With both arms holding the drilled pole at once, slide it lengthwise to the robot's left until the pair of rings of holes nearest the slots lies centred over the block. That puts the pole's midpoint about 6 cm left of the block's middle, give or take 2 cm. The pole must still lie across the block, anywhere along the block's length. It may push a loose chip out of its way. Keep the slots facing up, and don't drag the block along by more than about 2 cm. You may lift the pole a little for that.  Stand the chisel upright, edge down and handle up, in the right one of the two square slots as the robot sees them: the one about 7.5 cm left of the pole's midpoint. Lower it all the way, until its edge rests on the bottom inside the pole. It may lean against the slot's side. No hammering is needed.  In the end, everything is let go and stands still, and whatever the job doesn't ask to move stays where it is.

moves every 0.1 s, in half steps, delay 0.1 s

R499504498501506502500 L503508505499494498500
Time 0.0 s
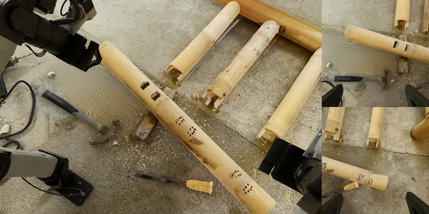C564 R571625278525588540586498449093 L455624349527589537584497446092

R498510497502512503500 L504514511498488497500
R496524489506530510500 L510534526495470491500
R495530482511544515500 L516548537495454487500
R491536471515564519500 L520570548489436481500
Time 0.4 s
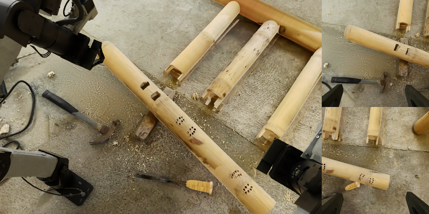C564 R570629277523590538583502444093 L456628352527588538588494453092

R490540466519578521500 L521582557486420478500
R491548464521588525500 L521592562482410476500
R491550464522592527500 L519596563481406474500
R491552464521594529500 L518594561483404473500
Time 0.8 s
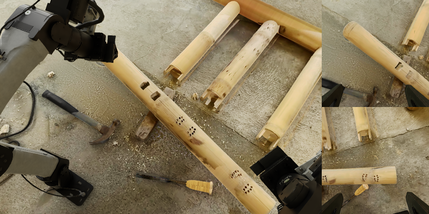C564 R568637272526590535557515419093 L461641362522588542597482487092

R491552464521596529500 L517592559484404475500
R492552465522596527500 L517592550485410477500
R494554464522598527500 L517592543487414477500
R496554468522598527500 L512580530489426481500
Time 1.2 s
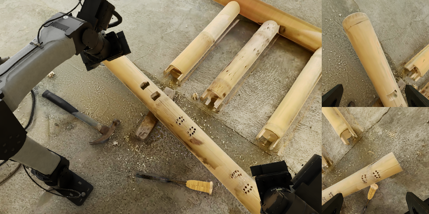C564 R565648267525592530514527405093 L465657372514589543591471531092

R498556471520596528500 L512568521491436484500
R504560479519596526500 L505546513496454489500
R511564487519594526500 L505530509499468494500
R516560496517586522500 L500516504499480498500
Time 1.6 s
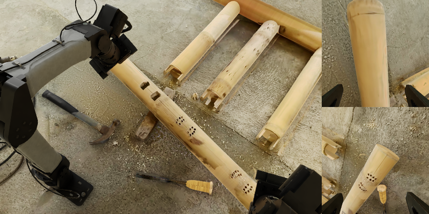C564 R564659263524594525468532411093 L467668375509591541575467557092

R518556499514578522500 L503512505500486500500
R514542501511558515500 L500508504500492500500
R511528499506542510500 L502506503
R509514500506528506500 L502504503
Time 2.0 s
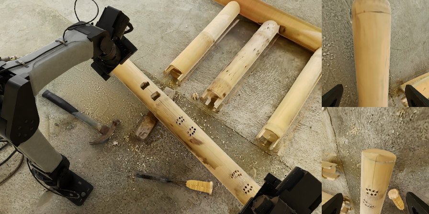C564 R565668263522595523437532429093 L467669375508591541571466561092

R509510500504520503500 L500504504
R506506499501514502500 L502504503
R503504498500510500500 L502504503
R503502498500506500500 L500504504
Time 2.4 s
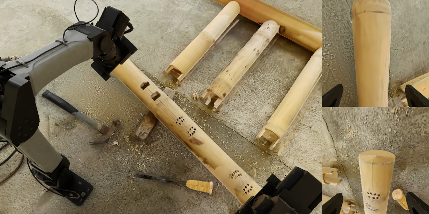C564 R565669264522595523431532435093 L467669375508591541571466562092

R505502497 L502504503
R505502497 L502504503
R505502497 L500504504
R503502498 L500504504
R503502498 L502504503
R503502498 L502504503
R503502498 L500504504
R504502500 L502504503
R503502498 L502504503
R503500498 L502504503
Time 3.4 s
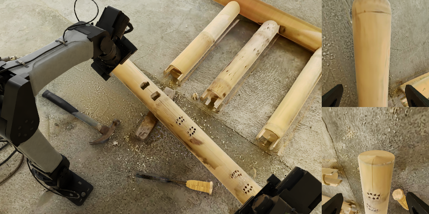C564 R566669264522595523430531436093 L467669375508591541571466562092

R503508498 L500510504
R504514500 L503516505
R507528501 L503534505
R508540502 L505548504
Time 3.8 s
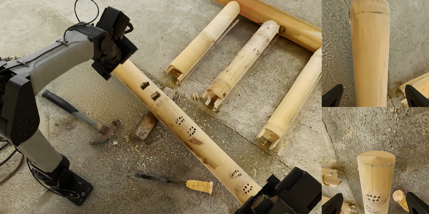C564 R566671264522595523430532436093 L467670376508590542571465561092

R511550503 L507558505
R511550503 L509556504
R509544504 L507548505
R505530502 L504534503
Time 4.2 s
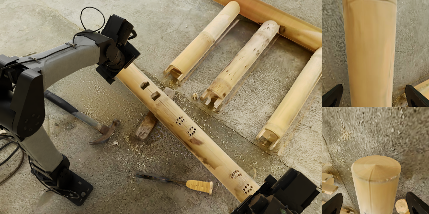C564 R568678265523595523430532437093 L469678377508590542571465562092

R507524501 L504528503
R507520501 L505524504
R507520501 L506526503
R504520500 L504526503
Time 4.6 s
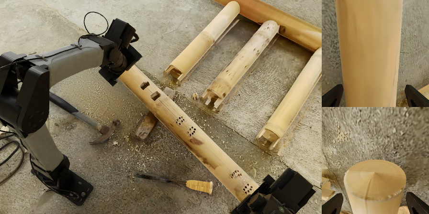C564 R568682266522595523430532437093 L470682378508590542571465562092

R507518501 L503524501
R504512500 L502518499
R504510500 L502516499
R504510500 L503516501
